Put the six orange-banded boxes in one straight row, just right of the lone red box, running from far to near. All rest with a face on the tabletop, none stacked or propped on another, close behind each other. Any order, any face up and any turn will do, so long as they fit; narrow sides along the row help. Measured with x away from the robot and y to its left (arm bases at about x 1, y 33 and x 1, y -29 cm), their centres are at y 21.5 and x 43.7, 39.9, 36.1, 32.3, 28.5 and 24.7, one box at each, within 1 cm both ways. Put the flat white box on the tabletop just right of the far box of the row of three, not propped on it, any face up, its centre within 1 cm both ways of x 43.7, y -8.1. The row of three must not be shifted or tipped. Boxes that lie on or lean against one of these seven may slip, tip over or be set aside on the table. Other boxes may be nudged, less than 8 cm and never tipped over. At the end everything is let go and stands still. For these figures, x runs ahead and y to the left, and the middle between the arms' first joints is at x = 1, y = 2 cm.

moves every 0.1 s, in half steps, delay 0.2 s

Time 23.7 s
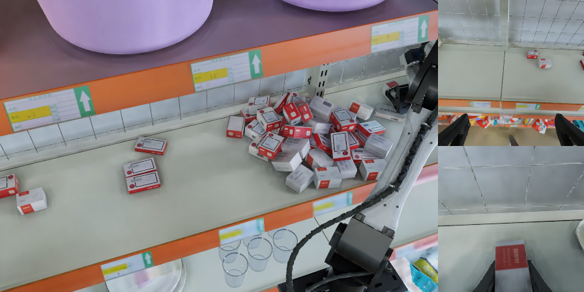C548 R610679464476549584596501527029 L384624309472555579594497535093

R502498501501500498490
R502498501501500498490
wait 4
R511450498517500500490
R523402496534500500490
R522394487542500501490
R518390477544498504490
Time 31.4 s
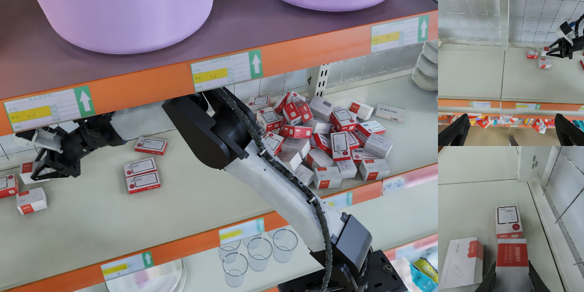C548 R398677394415550481478500598028 L384624309472555579594497535093

R487504495
R491496496
R495496496
R495496496
R497496497
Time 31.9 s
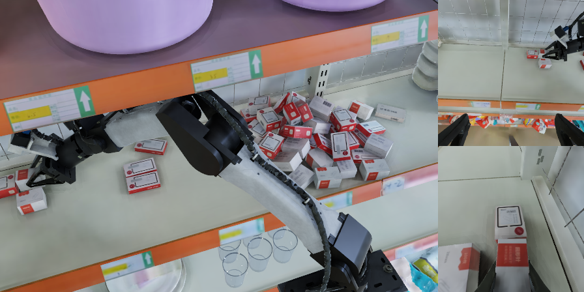C548 R396679393415549480477500597028 L384624309472555579594497535093

R497496497
R497496497
R496496499
hold
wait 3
R501498503500500500514
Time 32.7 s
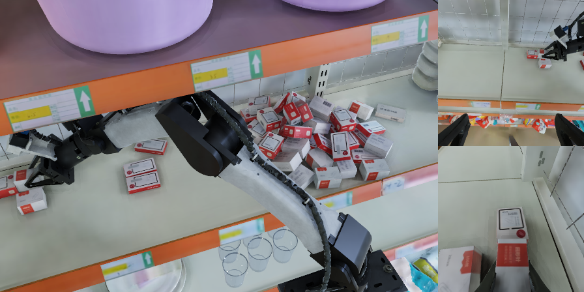C548 R395679392415549480477500597028 L384624309472555579594497535093

R502500501500500500512
R502498501500500500509
R502500501
hold
hold
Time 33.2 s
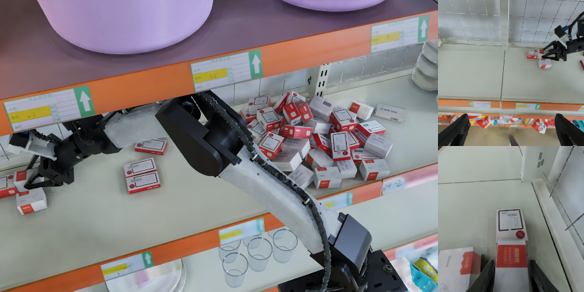C548 R395679392415549480477500597039 L384624309472555579594497535093

R512450518502500511500
R521402534502498522500
R531388536503498527500
R534376539504498529500
R528380532502500533500
R521398519502500535500
R519412507500504539500
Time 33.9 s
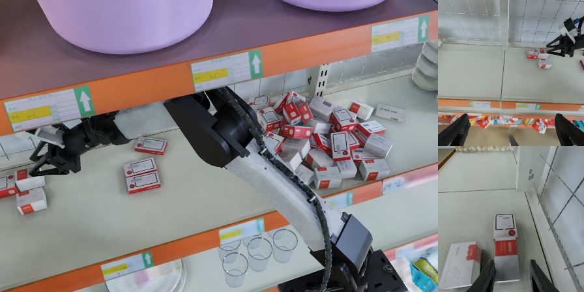C548 R399668398410540480478498597039 L384624309472555579594497535093

R518412503499508542500
R520396488501518552500
R518372475505526560500
R534362468512540564500
R541358460516550568500
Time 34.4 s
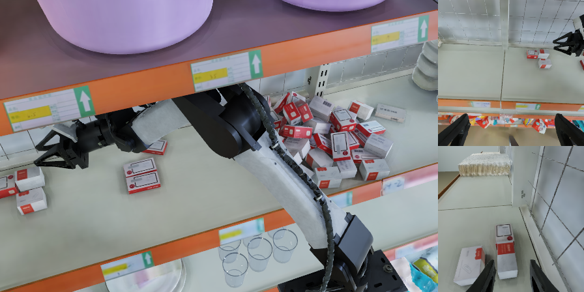C548 R405663396403522487486499599039 L384624309472555579594497535093

R562388440526558559500
R580416432532564551500
R602454430533564530500
R618476434535560516500
R634478457534550500500
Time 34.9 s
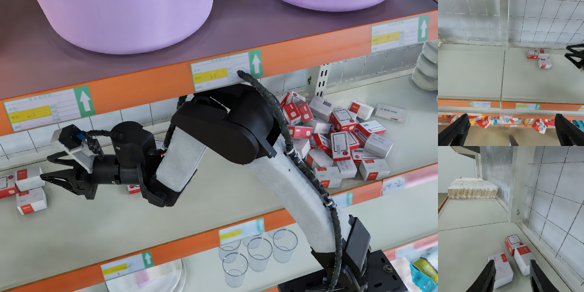C548 R417659378401502514514488598039 L384624309472555579594497535093

R643474478533540491500
R658466512528530483500
R670466531524524477500
R673468545521516474500
R670478548518510470500
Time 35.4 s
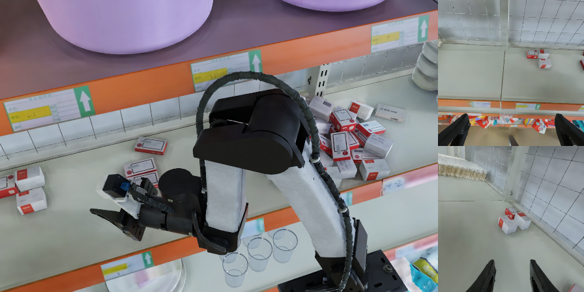C548 R446661369406512533529472592039 L384624309472555579594497535093

R656488545513502471509
R647500542511496472509
R633506545508494473509
R622512540504492474505
R615516536500490477508
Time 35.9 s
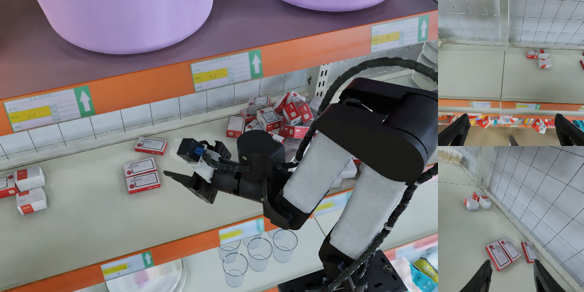C548 R480650386413515547538458583050 L384624309472555579594497535093

R612518532495488479506
R620512538492490482509
R628496541492494486507
R639500539483498494510
R642510531473500498507
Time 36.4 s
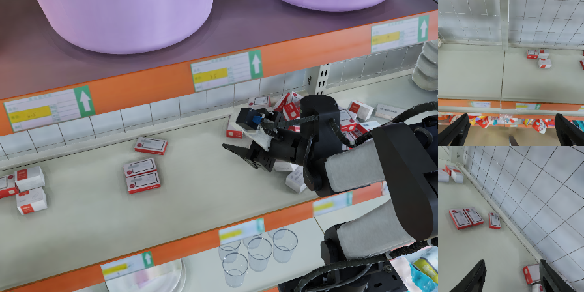C548 R508648403420523556541453578063 L384624309472555579594497535093

R645514524469502507509
R646512516469504514506
R648514505474508522509
R645516502477510527507
R643530497476512536510
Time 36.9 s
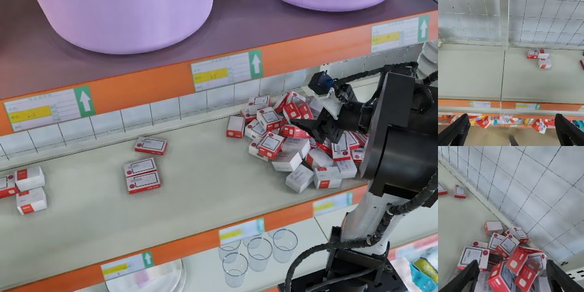C548 R546647417429531564553463577077 L384624309472555579594497535093

R638538497478512541507
R630546501476512545506
R619550503476510546500
R599550517473504541500
R584548528470498533500
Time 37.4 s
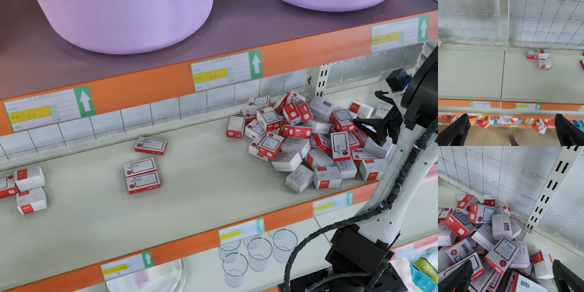C548 R581658423433528569567484572089 L384624309472555579594497535093

R544534547470490523500
R514526559467484513500
R485520556467482502500
R472522551467482496500
R472526534471488493500
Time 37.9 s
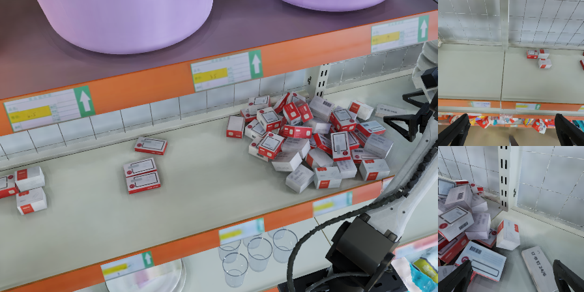C548 R598666438430533563565493576089 L384624309472555579594497535093

R480528524476494491500
R479526505478498496500
R476520495480498501500
R478512490483500506500
R482508486486500508500
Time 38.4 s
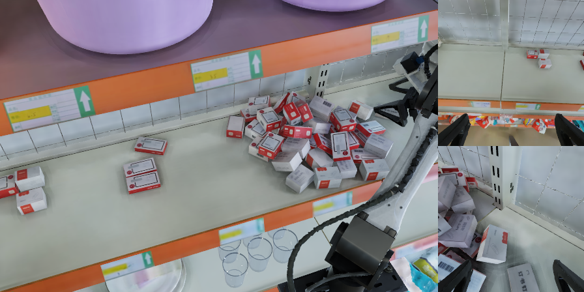C548 R594669446430545555559492580089 L384624309472555579594497535093

R484506485488500508500
R485504483488500508500
R485504483488500508500
R485504483488500508500
R485504483490500509500
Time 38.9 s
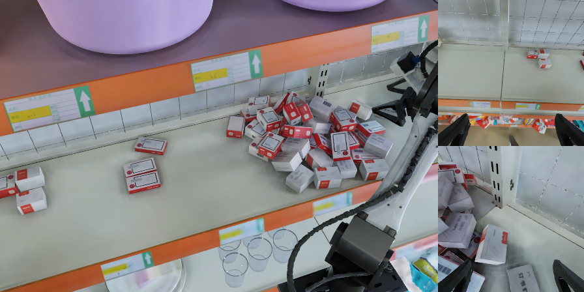C548 R594670446430546555559494581089 L384624309472555579594497535093

R486502486493500508500
R490498492496500505500
R496494499
R499492502
R501492503
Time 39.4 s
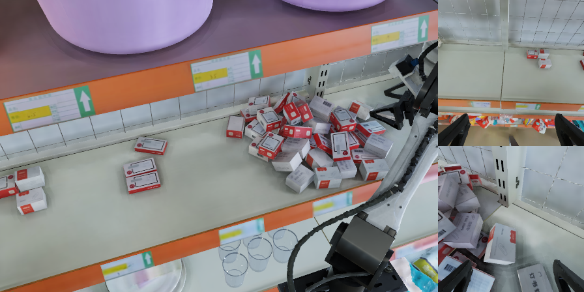C548 R592671444428546552559500581089 L384624309472555579594497535093

R501492503
R501492503
R501492503
R501492503
R501492503
R501492503
R501492503
R500496504501500498500
R501500509500500496500
R498504510498500495500
R498508510497500492500
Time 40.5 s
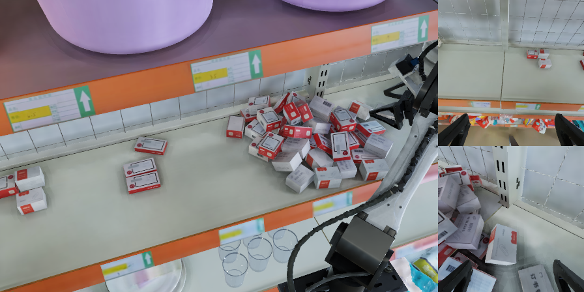C548 R592671444428546552559501581089 L384624309472555579594497535093

R501510509497502490500
R501514509496502488500
R502516507494502487500
R501520509494502487500
R499522508494502489500
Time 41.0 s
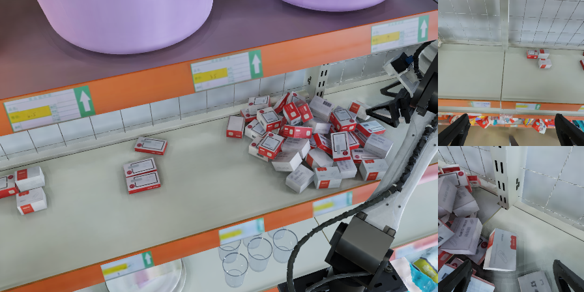C548 R590672445430549552559500581089 L384624309472555579594497535093

R497524507494502489500
R498524510494502487500
R498522510494502487500
R498522512494502487500
R495522513495502490500
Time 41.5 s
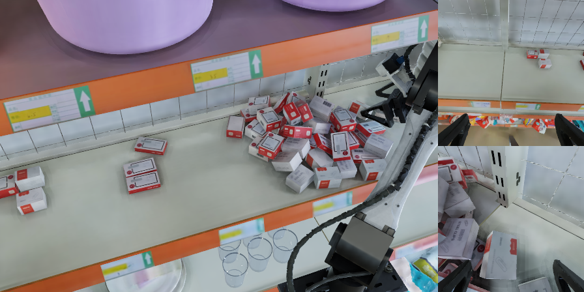C548 R588674447432553550559501580089 L384624309472555579594497535093

R496520511497502490500
R495520509497502492500
R500514506498502493500
R507510505500502494500
R507510503500500494500
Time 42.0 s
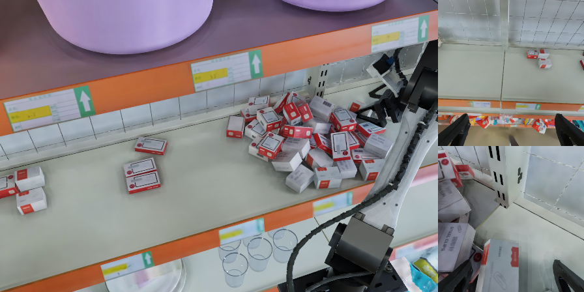C548 R585677448433556549560501580089 L384624309472555579594497535093

R508510501500500494500
R508510501
R508510501
R508510501
R507510498
R507508498
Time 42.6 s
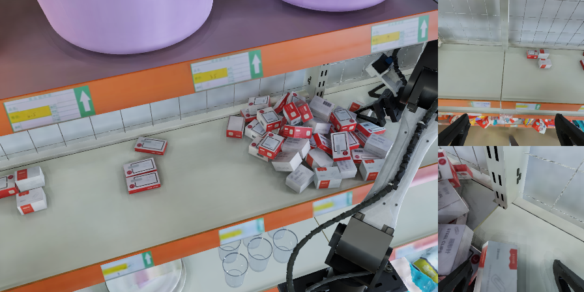C548 R586677449434556549560500580089 L384624309472555579594497535093

R505508498
R505508498
R503508497
R503508497
R503508497
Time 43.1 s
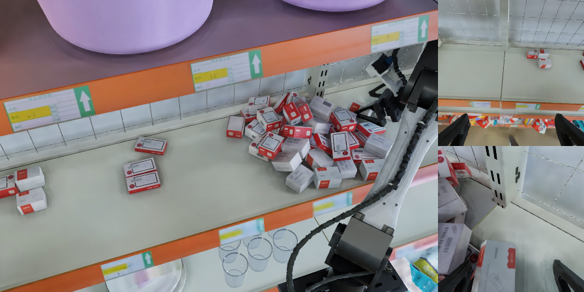C548 R586677449434557550560499580089 L384624309472555579594497535093

R501506496
R501506498
R501506498
R501506498
R501506498
R501506498
R501504498
R499504497
R498504499
R498504499
R499504497
R501504498
R501504498
R498504499
R498504499497500501461
R498504499497500501461
R498500499499502504479
R495494502501502509500
R494494504501502509500
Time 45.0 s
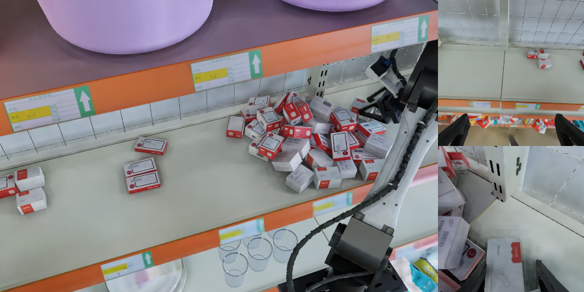C548 R587679449437560548559498581051 L384624309472555579594497535093

R494492504501502509500
R494492504502502507500
R496490505502502507500
R496490505502502505500
R499492504
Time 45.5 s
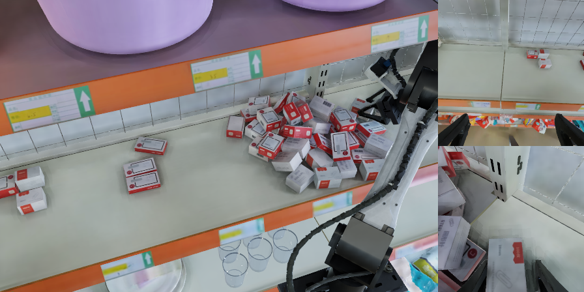C548 R586679448435559548559499581051 L384624309472555579594497535093

R499494502
hold
hold
hold
R500498500501500498473
